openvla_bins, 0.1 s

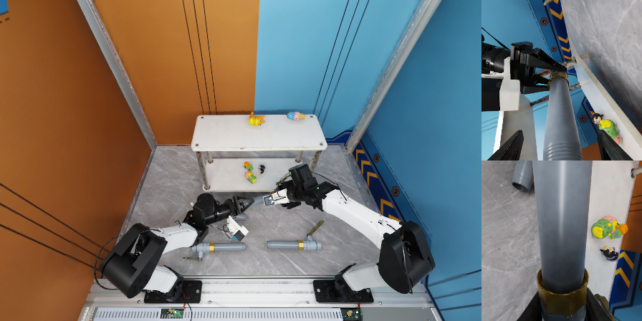R 155 141 857, -42 17 89, -24 -97 7, 41. L 28 169 809, 90 -21 38, -27 40 87, 75. Camera 893, -1 -65 -76

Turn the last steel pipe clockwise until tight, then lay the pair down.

129 128 129 128 128 128 0 127 128 127 128 129 128 201
